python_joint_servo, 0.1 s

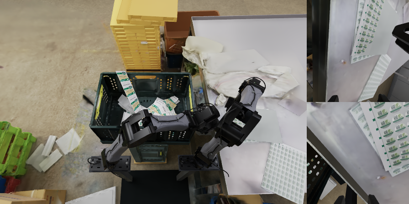R joints -38 96 73 -66 2 -6, 237 -416 145, 0 -2 -100, -53 -85 1, 28. L joints -72 121 90 -11 6 -88, 167 -321 149, 13 -72 -68, 16 -66 73, 46. Camera -158 1 1008, 48 0 -88, -1 -100 -1
right.servo_j([-0.670, 1.683, 1.278, -1.145, 0.027, -0.107])
right.gripper.move(0.028)
left.servo_j([-1.249, 2.116, 1.568, -0.191, 0.107, -1.527])
left.gripper.move(0.046)

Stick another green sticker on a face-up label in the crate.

right.servo_j([-0.765, 1.722, 1.291, -1.096, 0.015, -0.149])
left.servo_j([-1.265, 2.240, 1.668, -0.097, 0.126, -1.485])
left.gripper.move(0.045)
